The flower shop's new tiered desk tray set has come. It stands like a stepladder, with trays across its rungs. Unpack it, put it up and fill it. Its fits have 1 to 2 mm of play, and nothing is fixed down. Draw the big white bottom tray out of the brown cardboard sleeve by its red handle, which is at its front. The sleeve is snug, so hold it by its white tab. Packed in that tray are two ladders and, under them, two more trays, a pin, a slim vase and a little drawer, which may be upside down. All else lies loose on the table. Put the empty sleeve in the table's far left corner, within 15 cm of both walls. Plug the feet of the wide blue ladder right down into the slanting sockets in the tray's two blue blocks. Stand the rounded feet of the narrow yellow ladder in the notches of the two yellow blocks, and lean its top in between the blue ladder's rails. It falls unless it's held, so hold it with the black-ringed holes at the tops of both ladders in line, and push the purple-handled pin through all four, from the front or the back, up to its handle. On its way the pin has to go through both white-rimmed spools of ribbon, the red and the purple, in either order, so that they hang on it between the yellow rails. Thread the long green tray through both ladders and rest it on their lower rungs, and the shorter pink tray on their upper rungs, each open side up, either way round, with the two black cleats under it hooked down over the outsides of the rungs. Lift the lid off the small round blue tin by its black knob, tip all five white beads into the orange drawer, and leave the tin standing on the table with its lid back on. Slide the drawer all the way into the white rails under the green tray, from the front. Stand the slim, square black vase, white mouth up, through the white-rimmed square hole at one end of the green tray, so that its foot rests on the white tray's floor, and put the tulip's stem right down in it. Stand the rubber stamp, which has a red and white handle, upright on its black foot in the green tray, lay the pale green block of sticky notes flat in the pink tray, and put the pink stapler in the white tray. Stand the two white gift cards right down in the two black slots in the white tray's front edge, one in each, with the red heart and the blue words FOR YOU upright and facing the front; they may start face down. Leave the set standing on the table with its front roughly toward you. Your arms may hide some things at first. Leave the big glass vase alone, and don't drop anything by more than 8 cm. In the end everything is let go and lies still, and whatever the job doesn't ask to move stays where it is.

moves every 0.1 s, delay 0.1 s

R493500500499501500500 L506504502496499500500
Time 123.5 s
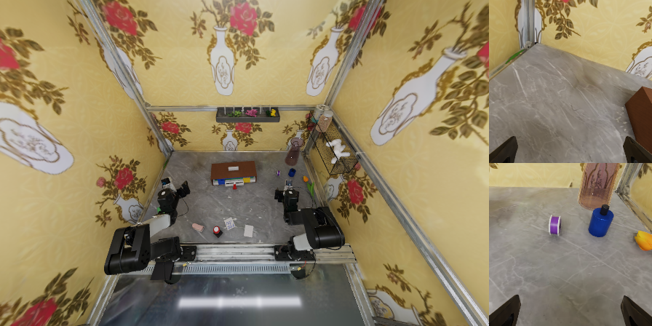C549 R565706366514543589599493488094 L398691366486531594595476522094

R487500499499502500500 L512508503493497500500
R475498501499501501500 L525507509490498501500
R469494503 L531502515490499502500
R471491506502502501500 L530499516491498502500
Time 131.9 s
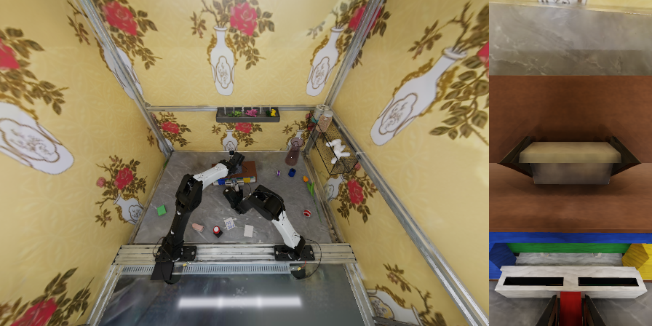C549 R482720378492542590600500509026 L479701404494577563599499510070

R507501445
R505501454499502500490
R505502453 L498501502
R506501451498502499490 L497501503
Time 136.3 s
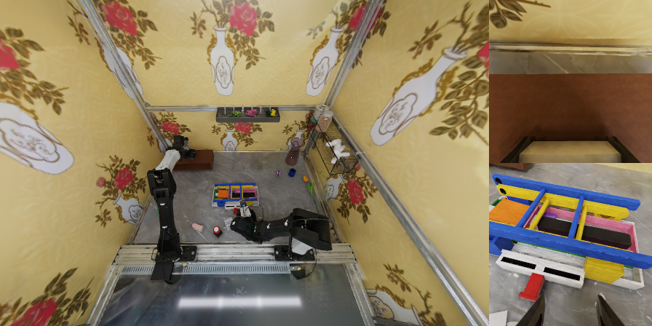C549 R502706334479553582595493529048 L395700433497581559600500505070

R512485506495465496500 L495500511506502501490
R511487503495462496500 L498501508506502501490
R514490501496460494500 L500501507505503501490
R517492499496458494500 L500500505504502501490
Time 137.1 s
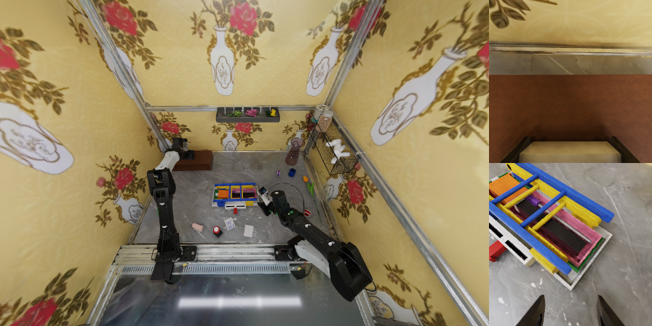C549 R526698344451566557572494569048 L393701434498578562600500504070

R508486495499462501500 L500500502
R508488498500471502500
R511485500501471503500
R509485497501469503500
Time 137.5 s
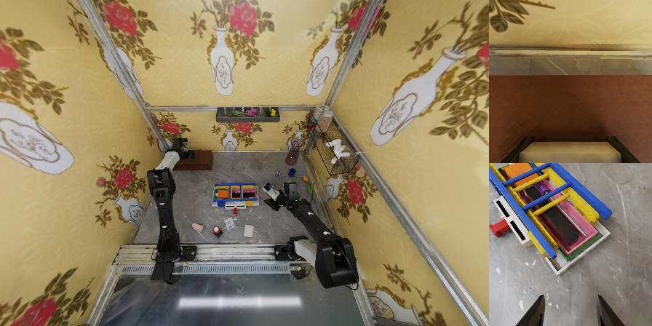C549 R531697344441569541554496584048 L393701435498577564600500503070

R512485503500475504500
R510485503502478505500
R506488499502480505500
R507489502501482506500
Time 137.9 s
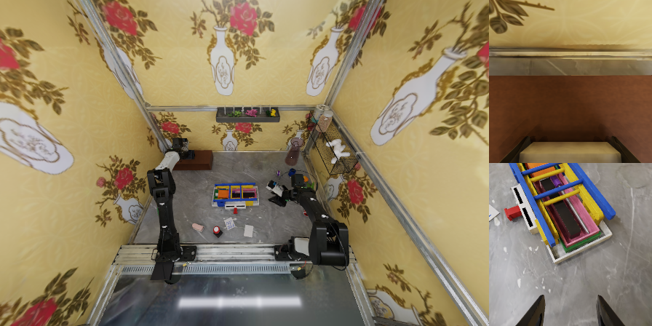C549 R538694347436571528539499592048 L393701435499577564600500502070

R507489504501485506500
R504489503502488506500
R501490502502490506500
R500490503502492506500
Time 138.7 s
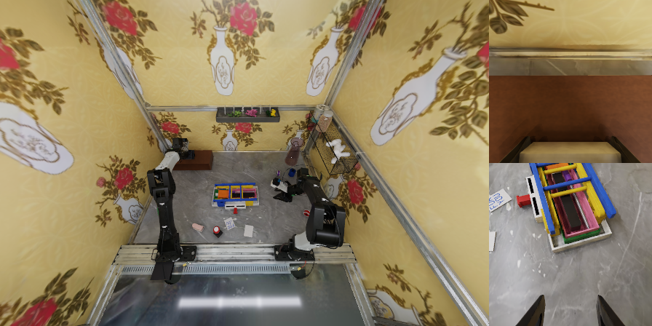C549 R543692350433572519526499596048 L393701435499577564600500502070

R497493504502496507500
R496493504502497507500
R495493504502498507500
R496493505501498507500
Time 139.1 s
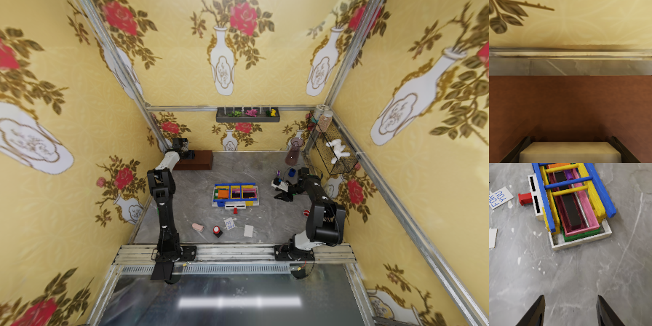C549 R544692350433572518525499597048 L393701435499577564600500502070

R496493505501498507500
R496494504501499506500
R496495501501499505500
R497497500501499503500
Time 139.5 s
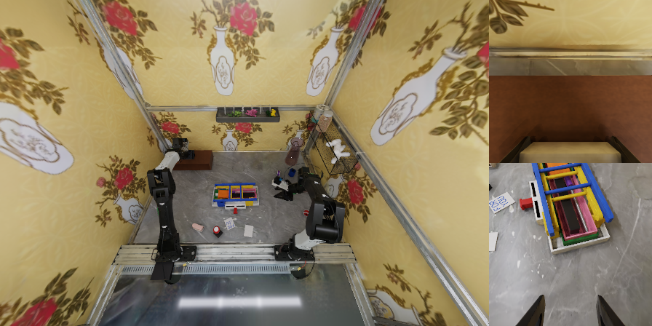C549 R543691351429568518523499597048 L393701435499577564600500502070

hold
hold
hold
hold
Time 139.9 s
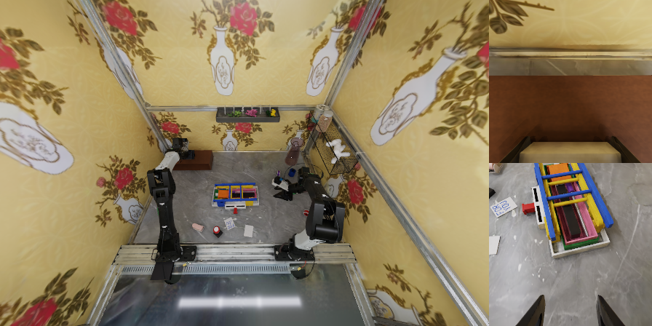C549 R542690351428567518523499597048 L393701435499577564600500502070

L500500499500500500523
L500500499500500500523
L500500499500500500521
L499496503502498498500
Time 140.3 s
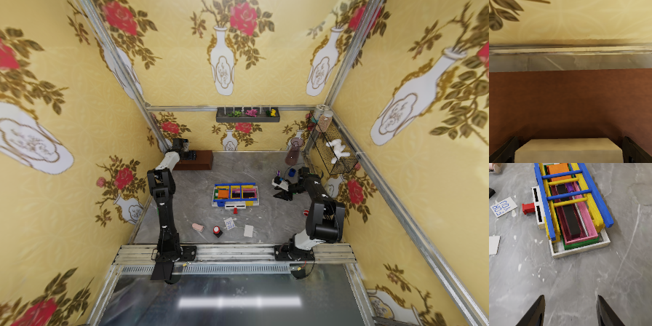C549 R542690351428567518523499597048 L394702434499578562600501500092

L499496503502498498500
L500496503502498498500
L500489497501498498500
L500482491
L500473485500497498500
L500464482501497498500
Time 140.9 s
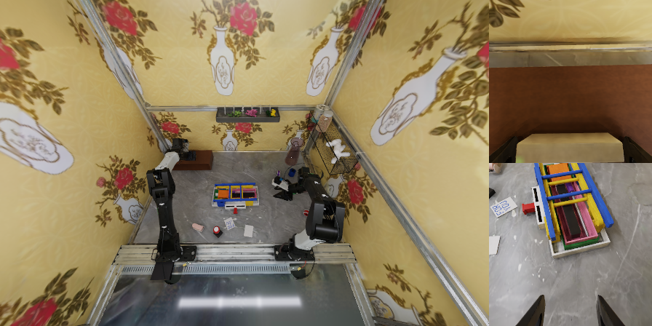C549 R542690351428567518523499597048 L393702431499580560600500501092

L505463485502495497500
L510466487502493496500
L517475487500489494500
L521484485497485492500
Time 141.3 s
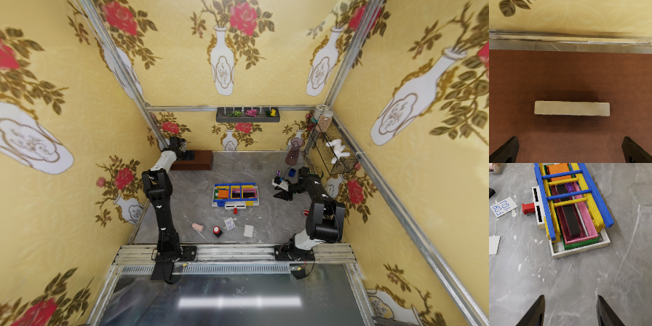C549 R542690351428567518523499597048 L393695425498582558600497508092

L531490481494483489500
L536490479493481488500
L537489477493479487500
L535487476493477487500
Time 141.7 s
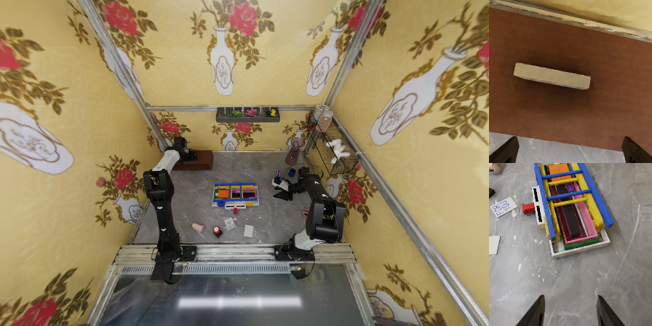C549 R542690351428567518523499597048 L403696418498588548596489525092

L533488475493476488500
L533489475492476488500
L533489475492476488500
L533489476492476487500
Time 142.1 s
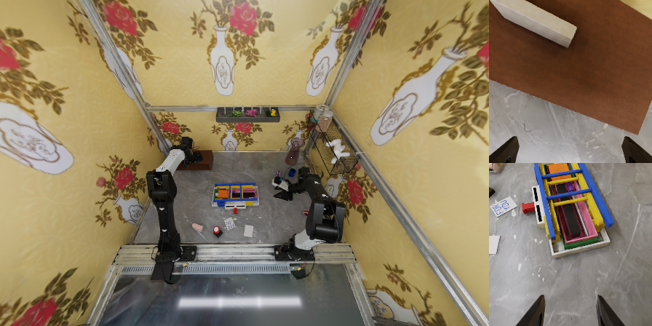C549 R543690351428567518523499597048 L414697410499593536587483546092

L533486477493475487500
L534483479494475487500
L536482479494476487500
L538482479494476486500
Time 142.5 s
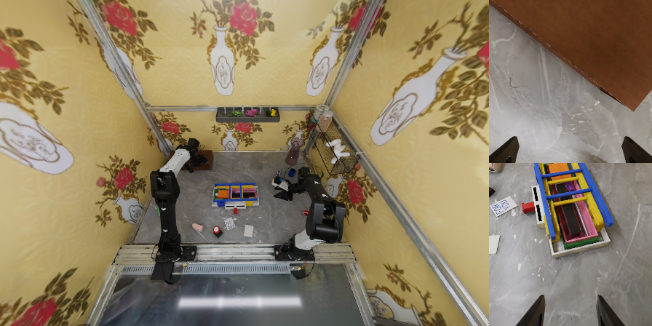C549 R543690351428567518523499597048 L423698402501597525572482567092

L538483478494476486460
L538484477493476486460
L539484477493476486460
L539486477492477485473
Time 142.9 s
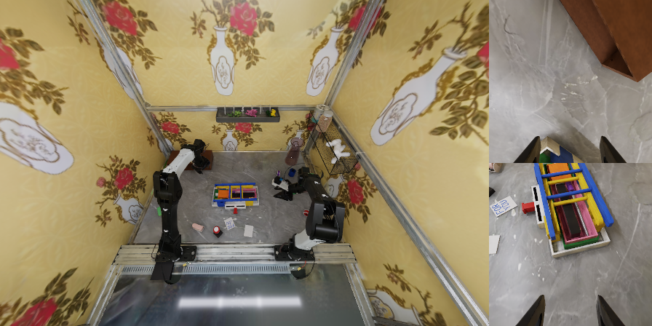C549 R543690351428567518523499597048 L433697395507598517554482583044

L539487476492477485483
L539488475491477485500
L539490473490476485500
L540491474490476485500
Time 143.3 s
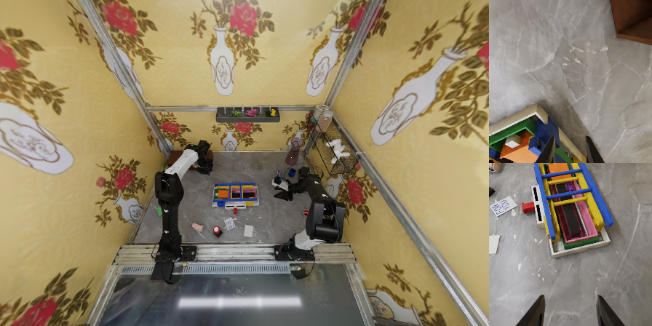C549 R543690351428567518523499597048 L443695388517598510532485593027

L539492474490478486500
L536491477491480487500
L530491483494483489500
L526491487495486490500
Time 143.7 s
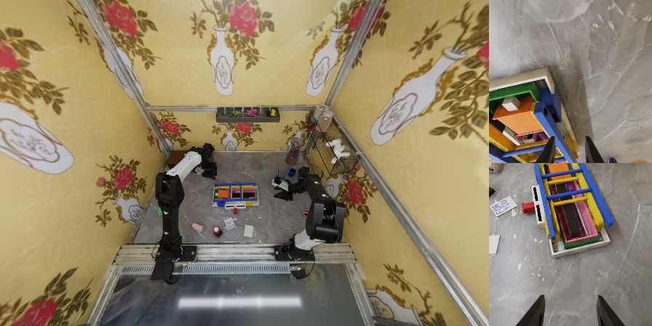C549 R543690351428567518523499597048 L453696380526597503511494599027

L523491490497488491500
L521491491497491492500
L519491492498493493500
L518491493499494494500
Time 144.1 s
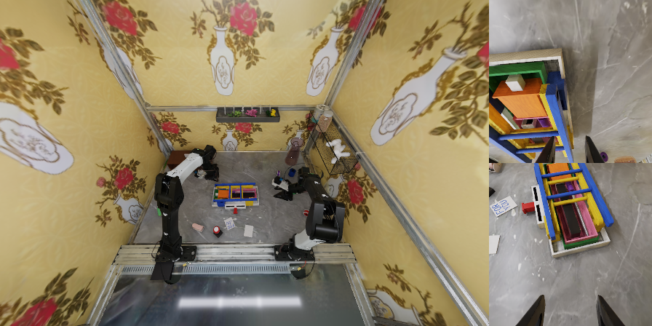C549 R543690351428567518523499597048 L457696377530595502501498600027

L516491493499495495500
L516491492499495495500
L516491493499496495500
L514492494499497496500
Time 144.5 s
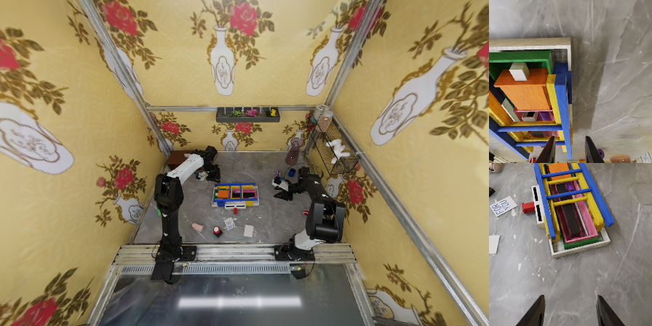C549 R543690351428567518523499597048 L459696375532595501497500600027

L512492496500498496500
L509492497501499497500
L508492498501500497500
L508491499501500497500
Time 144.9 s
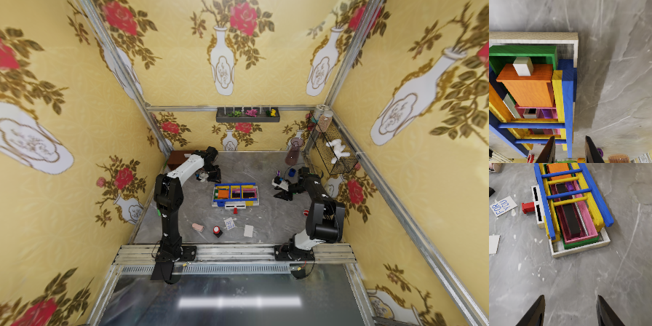C549 R543690351428567518523499597048 L459696374533594500495501600027

L508491499501500497500
L508491499
L506492500
L503494501
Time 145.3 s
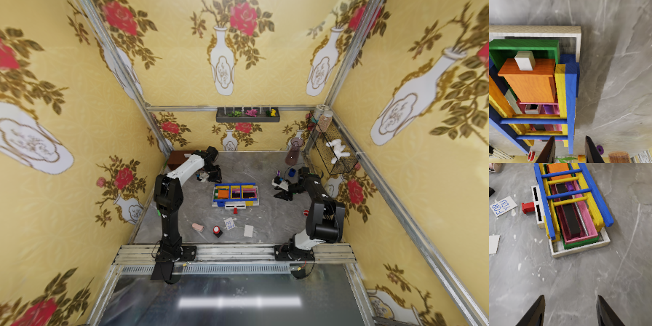C549 R543690351428567518523499597048 L461695374535594501495501600027

L501497502
L500499502
hold
hold
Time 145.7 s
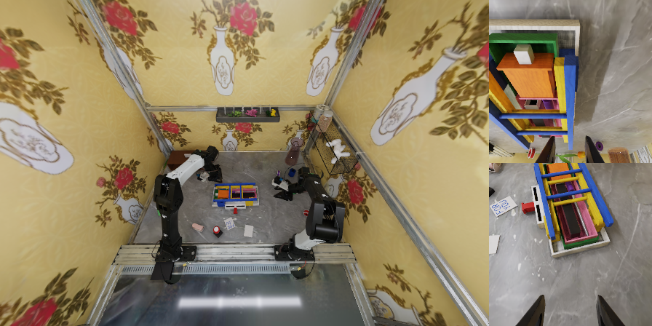C549 R543690351428567518523499597048 L462693374536593502495500600027

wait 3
L503508502501500500500
L507515504502499499500
L509522504
L510526501
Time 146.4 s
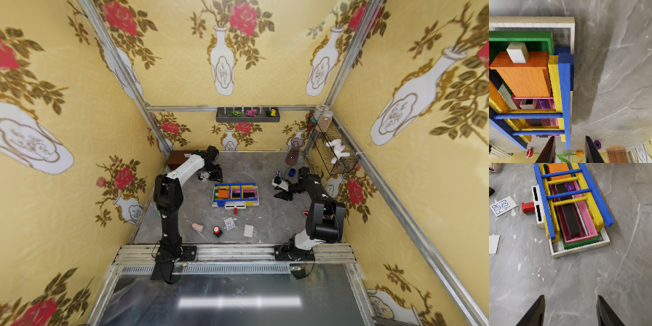C549 R543690351428567518523499597048 L463696375536593503495499600027

L509524500
L508522501
L506521500499500501500
L504520499
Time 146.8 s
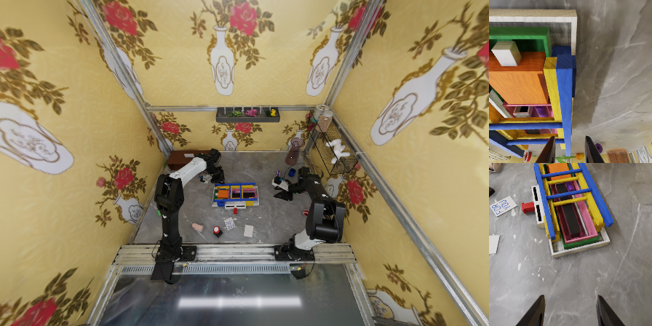C549 R543690351428567518523499597048 L465699375537593505495497600027

L503522498497500502500
L502525496496500502500
L502526496496500502500
L502526495496500502500
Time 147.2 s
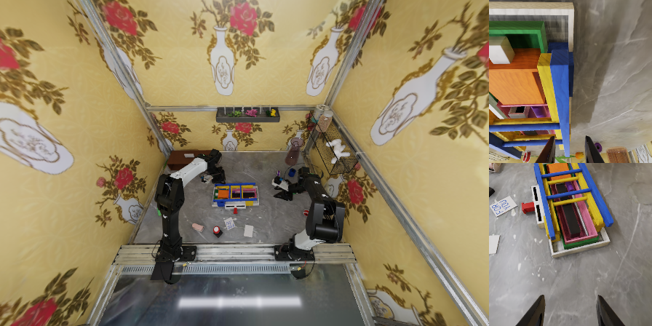C549 R543690351428567518523499597048 L466700375538592505494496600027

L501523495496500502500
L501520496496501502500
L500519497496501502500
L499519497496500502500
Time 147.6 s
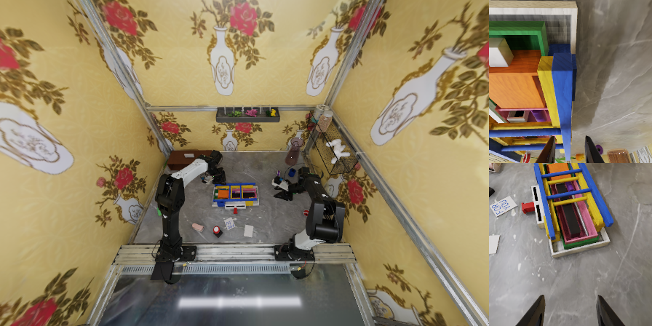C549 R543690351428567518523499597048 L467702375538593505494497600027

L500517497497500502500
L500514497497501502500
L500509497
L499505499
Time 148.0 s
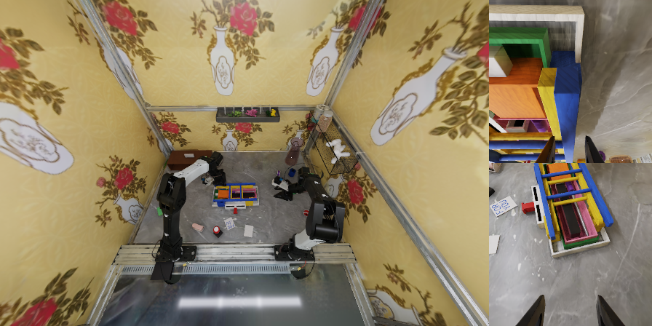C549 R543690351428567518523499597048 L467706374536593502495500600027

hold
hold
hold
L499500500500500501473
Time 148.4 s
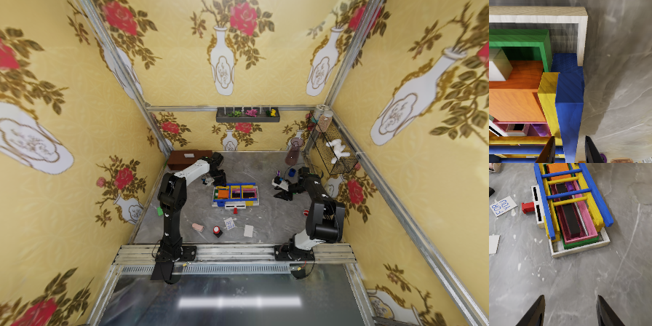C549 R543690351428567518523499597048 L467706374536593501495500600018

L499500500500500501473
L499500500500500500491
L499499500500500500491
L500499500500500500491
L499492499502500500491
L499485498503500499491
L498475497504500498491
L498466496505500498491
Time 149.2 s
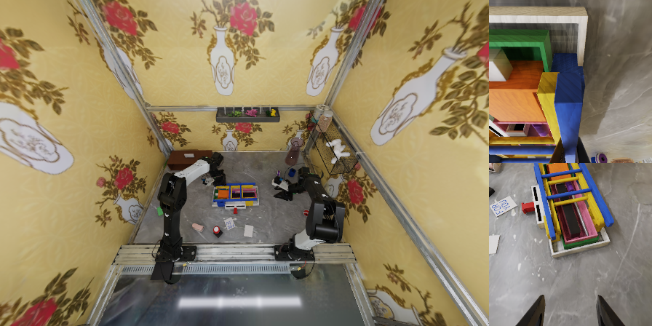C549 R543690351428567518523499597048 L467706374536593502495500600010

L498459497506500498491
L499457499506501497491
L498463502508504498491
L496470503510507499491
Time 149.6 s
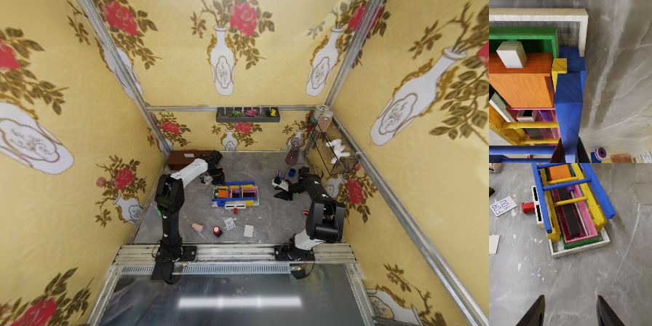C549 R543690351428567518523499597048 L466699373536593504496498600010

L492474500512512501491
L490474498515516501491
L488475496517520502491
L487475495518522503491
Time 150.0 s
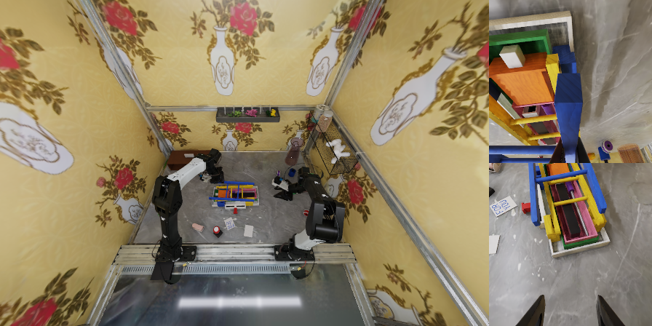C549 R543690351428567518523499597048 L464696371534594507509490599010

L487475499519523503491
L486476500520523503491
L486476500521523503491
L486476500521523503491
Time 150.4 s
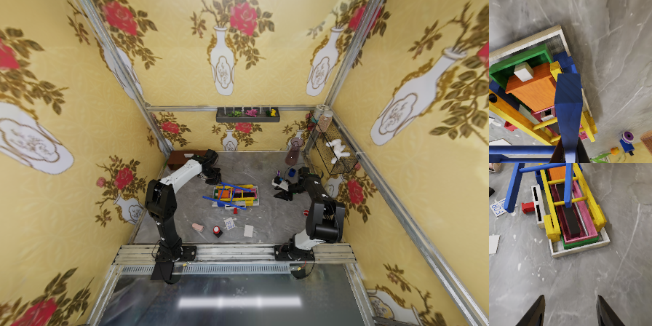C549 R543690351428567518523499597048 L460692368532594511531478592010

L487475501521523503491
L487474502522524503491
L487475501522524504491
L487475501522524504491
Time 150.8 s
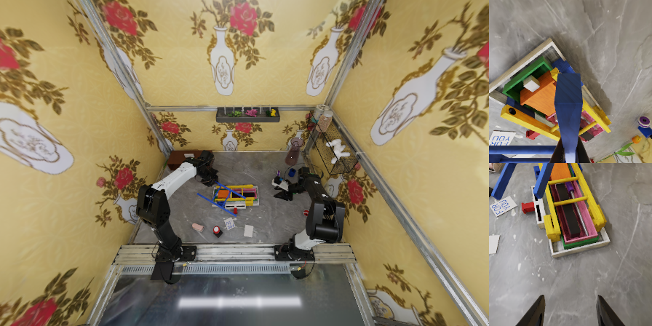C549 R543690351428567518523499597048 L456689366532593518552467579010

L487475501522524504491
L487475502522524504491
L487475501522524504491
L488475501522524504491
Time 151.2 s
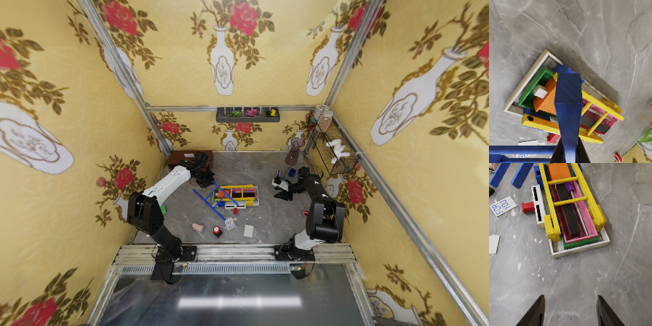C549 R543690351428567518523499597048 L451685364532592524569460560010

L489474500522525504491
L489473500522525504491
L489472500521526503491
L490472499521526503491
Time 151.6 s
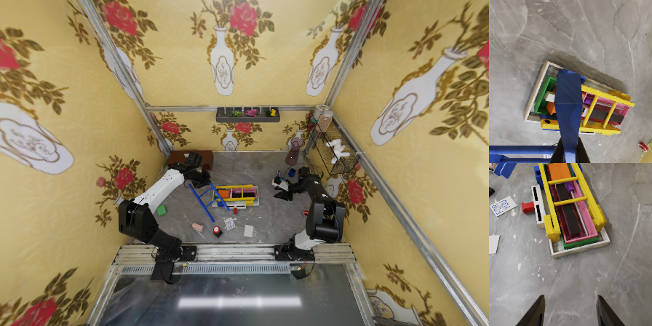C549 R543690351428567518523499597048 L446681362533590530582457537010

L491472498521526503491
L492472496521527503491
R493503501498501495500 L492472496521527503491
R485505503497502491500 L492473496521527503491
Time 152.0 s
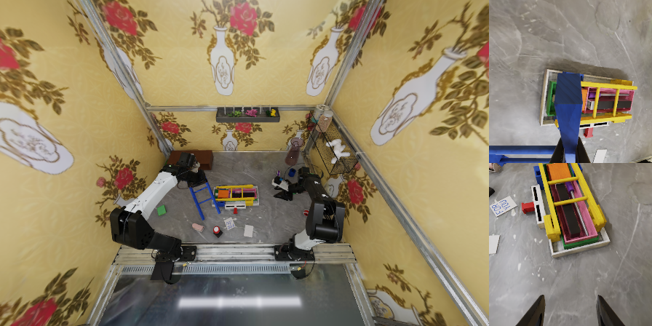C549 R543690352428568518523499597048 L442676360537586535590457511010

R473506502497501486500 L493477495519526503491
R464505500498500484500 L495479495519524502491
R467504500499501484500 L497481496517521501491
R468504501499501484500 L497481496516520501491
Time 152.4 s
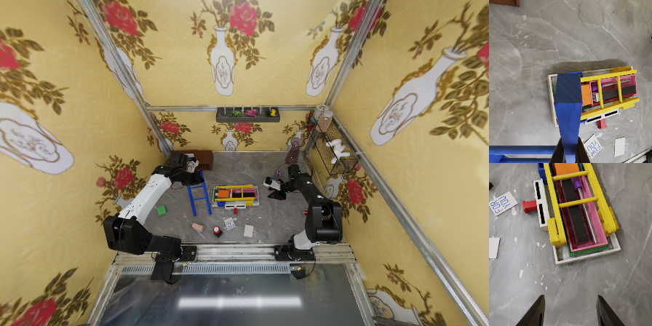C549 R531692350437577511518500598048 L439673358541583537591461487010

R468504503499502483500 L497480497517519501491
R464502504500500483500 L497481497517519500491
R476502506501502487500 L499482498515515499491
R477506505500502486500 L500482498515515500491
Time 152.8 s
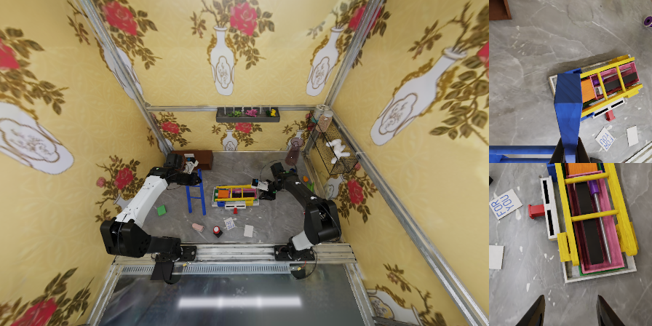C549 R518693349448585506512500599048 L436671357545581538589465471010

R474506504499502485500 L499483497515516500491
R464505503499499483500 L497482496516517500491
R474504500499500487500 L499483498514513499491
R478505499499501486478 L500483497515514500491
